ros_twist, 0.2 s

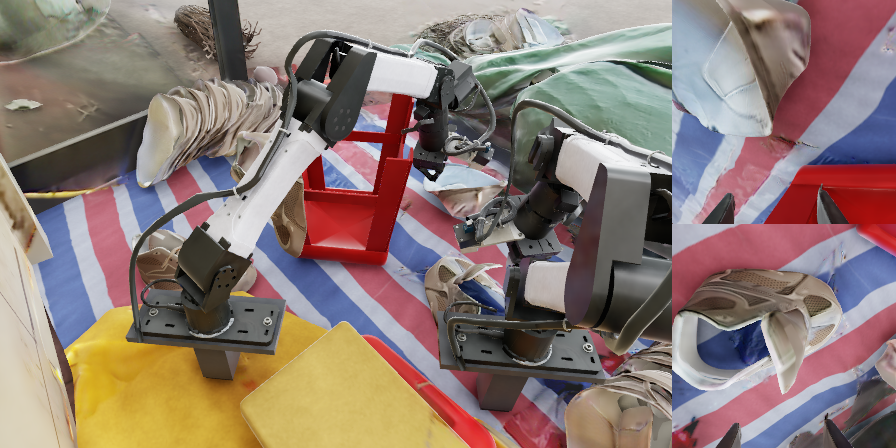R 155 -225 199, 29 14 -95, 91 28 32, 46. L 433 -132 168, 30 -19 -93, -88 31 -35, 45. Camera -415 0 734, 75 7 -66, 10 -100 0

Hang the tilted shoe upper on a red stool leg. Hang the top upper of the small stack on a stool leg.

right_twist: {linear: {x: 0.000, y: 0.000, z: 0.000}, angular: {x: 0.00, y: 0.00, z: 0.00}}
right_gripper: {position: 0.045}
left_twist: {linear: {x: 0.015, y: -0.009, z: -0.056}, angular: {x: -0.03, y: 0.04, z: -0.01}}
left_gripper: {position: 0.045}
